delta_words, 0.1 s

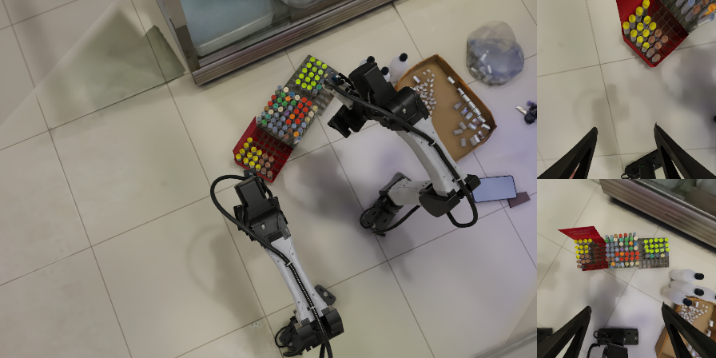R 190 1129 401, -38 88 28, 60 1 80, 89. L -31 1224 155, -13 96 25, 97 7 25, 70. Camera 1436, 0 98 19, 100 0 0

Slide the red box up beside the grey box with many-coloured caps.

R tipaway 0 open 1 L left 54 up 40 near 75 tipaway 5 ccw 22 tipleft 4 open 10
